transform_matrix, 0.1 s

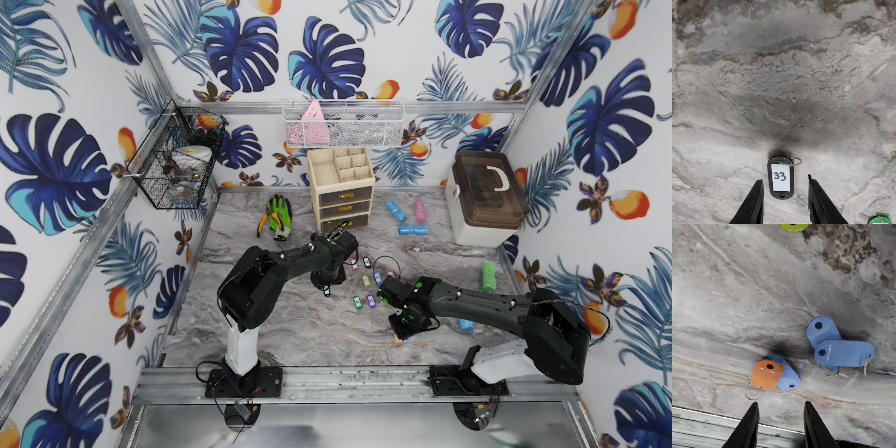R 127 -146 49, -2 -2 -100, 36 -93 2, 33. L 292 85 40, 16 7 -98, 22 -98 -3, 33. Camera -131 62 892, 62 -1 -79, -1 -100 0
right matrix: 0.933 0.359 -0.022 0.127 0.358 -0.933 -0.024 -0.146 -0.029 0.015 -0.999 0.049; gripper: 0.033
left matrix: 0.963 0.217 0.161 0.292 0.209 -0.976 0.066 0.085 0.171 -0.030 -0.985 0.040; gripper: 0.033

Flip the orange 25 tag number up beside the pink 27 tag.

right matrix: 0.997 0.071 -0.008 0.134 0.071 -0.998 -0.001 -0.134 -0.008 0.001 -1.000 0.038
left matrix: 0.962 0.218 0.165 0.288 0.211 -0.976 0.063 0.088 0.174 -0.025 -0.984 0.060; gripper: 0.032
